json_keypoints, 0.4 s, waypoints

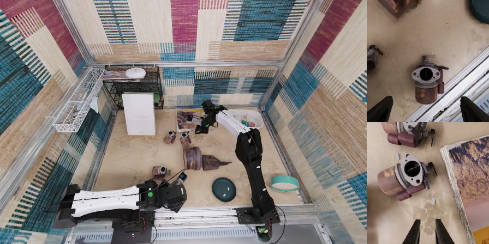R 464 -36 82, 9 49 -87, 97 -23 -4, 18. L 83 97 115, 32 -29 -90, -68 -74 -1, 85. Camera -111 54 895, 63 -1 -78, -3 -100 -1
{"right": {"points": [454.2, -95.3, 186.2, 446.0, -31.6, 83.0, 482.8, -40.3, 81.7]}, "left": {"points": [43.9, 132.3, 223.3, 47.3, 58.8, 115.0, 118.2, 136.1, 115.6]}}

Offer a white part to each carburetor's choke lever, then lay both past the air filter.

{"right": {"points": [343.5, -165.2, 300.7, 325.0, -104.5, 197.2, 362.4, -105.6, 196.6]}, "left": {"points": [42.2, 129.0, 194.7, 45.0, 58.1, 84.5, 114.0, 138.0, 85.5]}}
